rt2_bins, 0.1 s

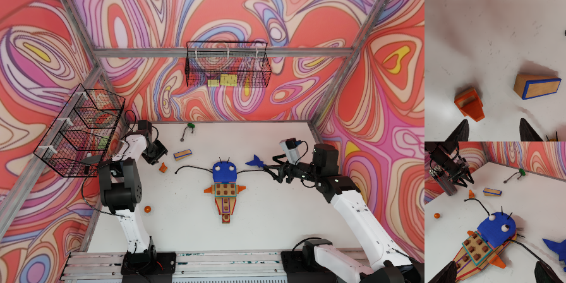R 287 -161 255, 52 76 -39, 72 -63 -27, 76. L 438 309 84, 28 -18 -94, 61 -72 32, 50. Camera -116 69 891, 63 -1 -78, -1 -100 0

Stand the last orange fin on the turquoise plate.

0 128 128 128 128 128 128 44 129 127 126 135 141 145 114
